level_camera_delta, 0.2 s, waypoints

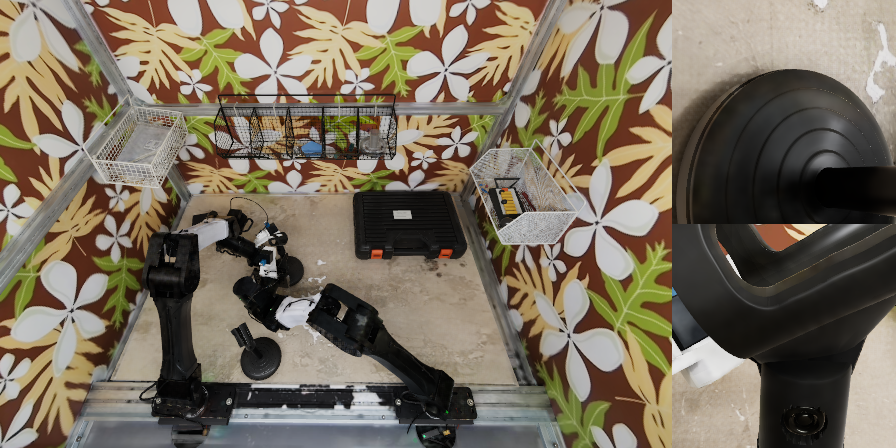R -187 781 484, 19 9 98, 98 -1 -19, 35. L -220 855 504, 74 67 -10, 37 -52 -77, 0. Camera 889, -1 79 62, 100 2 0

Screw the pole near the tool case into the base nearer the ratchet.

R502499501501504500501 L491527489494501509500
